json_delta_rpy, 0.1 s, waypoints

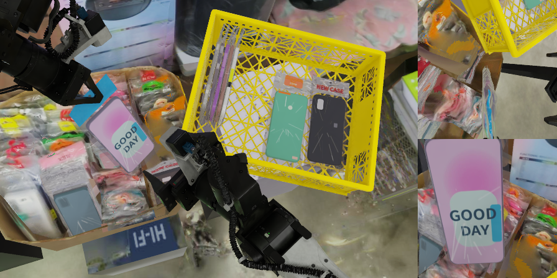R 254 -72 187, 61 65 -45, 72 -69 -3, 94. L 343 48 244, -6 -60 -80, -57 -64 52, 1. Camera 51 -79 928, 30 -8 -95, -3 -100 8

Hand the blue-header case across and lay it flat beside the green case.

{"right": {"position": {"x": -1.2, "y": 21.4, "z": 17.1}, "rotation": {"roll": 3.4, "pitch": -4.9, "yaw": 1.7}}, "left": {"position": {"x": -0.7, "y": 1.2, "z": 10.3}, "rotation": {"roll": -2.3, "pitch": 1.5, "yaw": 1.3}, "grip": 0.00}}
